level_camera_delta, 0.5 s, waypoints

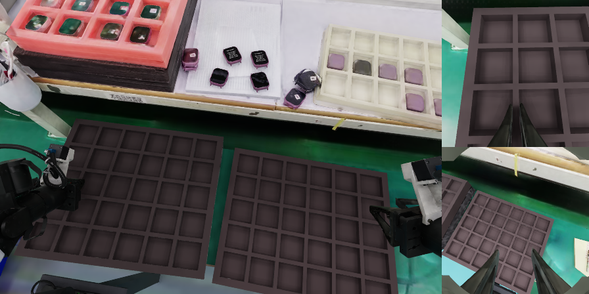R 310 451 76, -12 82 56, 98 1 20, 50. L -369 607 166, 6 83 56, 99 3 -14, 9. Camera 699, 0 92 40, 100 0 0

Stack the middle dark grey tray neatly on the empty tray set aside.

R500500500500500500501 L496513503501502496491
